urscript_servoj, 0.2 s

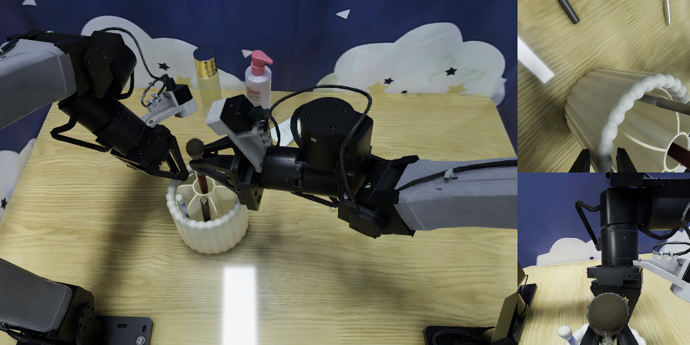R joints 58 93 47 37 -20 -5, 204 126 208, 20 97 -15, 98 -20 1, 16. L joints -9 87 63 -65 34 23, 240 183 117, -8 -54 -84, -50 -70 50, 24. Camera -73 36 616, 53 2 -85, 3 -100 -1
servoj([1.0055, 1.6217, 0.8276, 0.6436, -0.3575, -0.0838]) # right
rq_move(212) # right
servoj([-0.1554, 1.5221, 1.1005, -1.1382, 0.5904, 0.4045]) # left
rq_move(189) # left

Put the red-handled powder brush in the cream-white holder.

servoj([1.0064, 1.7102, 0.7617, 0.8051, -0.3568, -0.0963]) # right
rq_move(224) # right
servoj([-0.1554, 1.5284, 1.1015, -1.1416, 0.5819, 0.4039]) # left
rq_move(201) # left
